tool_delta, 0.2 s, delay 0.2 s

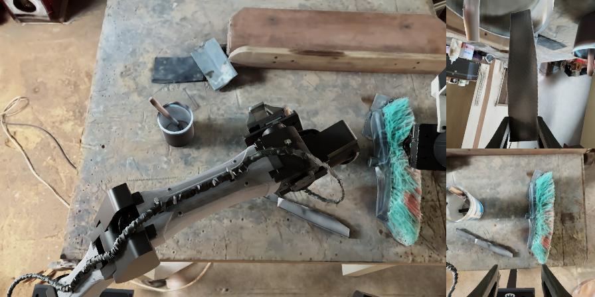R 321 555 248, 3 89 45, 100 -1 -6, 46. L 70 635 352, -24 47 85, -90 22 -38, 30. Camera 864, 0 92 40, 100 0 0

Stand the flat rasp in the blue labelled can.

R500500500500500500501 L561484541500498497470
